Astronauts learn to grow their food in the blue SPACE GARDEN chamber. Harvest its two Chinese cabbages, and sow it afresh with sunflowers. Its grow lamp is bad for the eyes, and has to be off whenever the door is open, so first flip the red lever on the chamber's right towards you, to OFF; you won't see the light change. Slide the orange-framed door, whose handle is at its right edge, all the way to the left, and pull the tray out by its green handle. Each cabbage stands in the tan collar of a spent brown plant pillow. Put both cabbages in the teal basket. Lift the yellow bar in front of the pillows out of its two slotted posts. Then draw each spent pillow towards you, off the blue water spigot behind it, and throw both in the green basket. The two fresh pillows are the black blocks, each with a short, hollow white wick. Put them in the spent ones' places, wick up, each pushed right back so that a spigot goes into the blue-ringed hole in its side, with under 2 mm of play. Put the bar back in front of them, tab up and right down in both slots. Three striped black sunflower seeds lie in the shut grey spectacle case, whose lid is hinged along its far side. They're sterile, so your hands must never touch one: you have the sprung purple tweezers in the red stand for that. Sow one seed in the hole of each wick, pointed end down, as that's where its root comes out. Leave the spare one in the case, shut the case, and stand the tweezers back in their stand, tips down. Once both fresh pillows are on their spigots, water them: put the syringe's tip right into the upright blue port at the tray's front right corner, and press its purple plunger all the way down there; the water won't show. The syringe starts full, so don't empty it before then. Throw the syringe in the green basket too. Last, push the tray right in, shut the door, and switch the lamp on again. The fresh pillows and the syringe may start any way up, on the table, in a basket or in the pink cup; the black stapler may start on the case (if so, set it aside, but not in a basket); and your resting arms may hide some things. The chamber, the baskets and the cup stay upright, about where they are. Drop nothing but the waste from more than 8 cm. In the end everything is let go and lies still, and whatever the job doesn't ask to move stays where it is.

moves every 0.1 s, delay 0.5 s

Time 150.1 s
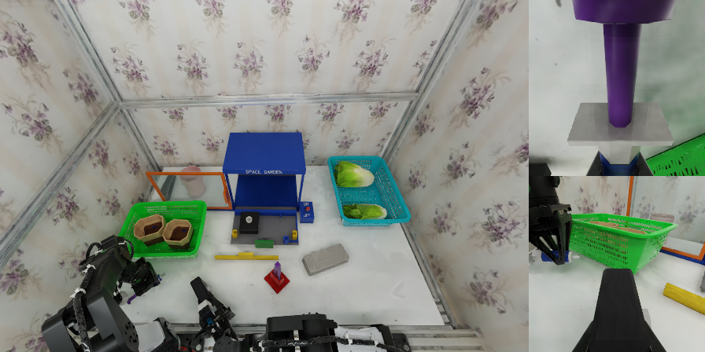C549 R439701298441505580580492559034 L394707312514598511434501575022

hold
hold
hold
R499502499
R499503499
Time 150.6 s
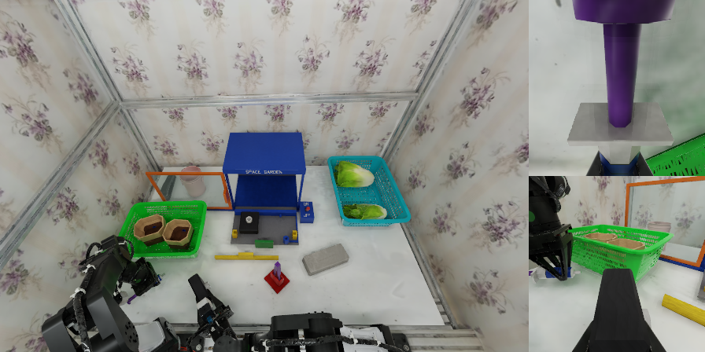C549 R439695298441502581581497559034 L394707312514598511434501575022

R499503500
R499503500
R502504500501498494490
R504504500503497489490
R508504501506496482490
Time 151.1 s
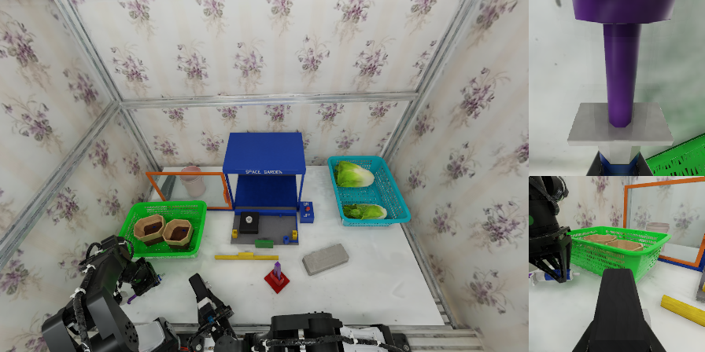C549 R440694298442501581581498558034 L394707312514598511434501575022

R509499502508495477490
R509493503508494476490
R509493504509494475490
R509497504509494473490
R510503504510494471490
R512505504510494470490
R513505504510494470490
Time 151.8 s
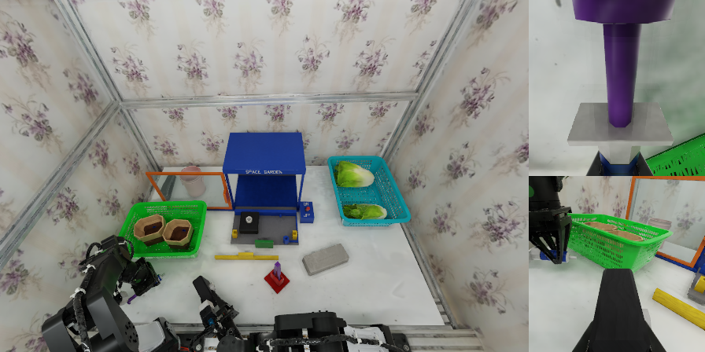C549 R443697298440507579578483561034 L394707312514598511434501575022

R513504504509494470490
R513503504509494470490
R514504504509494470490
R516505505509494470490
R517507505509494469490
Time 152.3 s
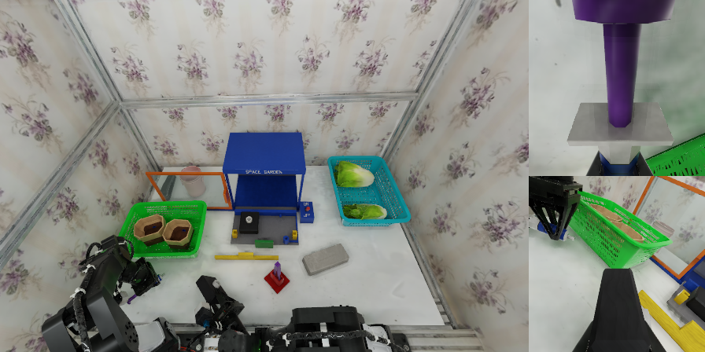C549 R447695298438517577564455562034 L394707312514598511434501575022

R518507505510494469490
R518506505510494469490
R518504505510494470490
R518503505509495470490
R518501506509495470490
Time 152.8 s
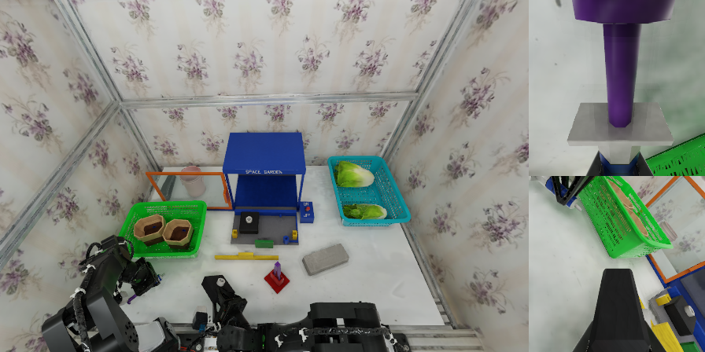C549 R451695299440529575542432560034 L394707312514598511434501575022

R516499506509495471490
R515496506510495472490
R515501506509495473490
R515506506509496474490
R512514506507498481490
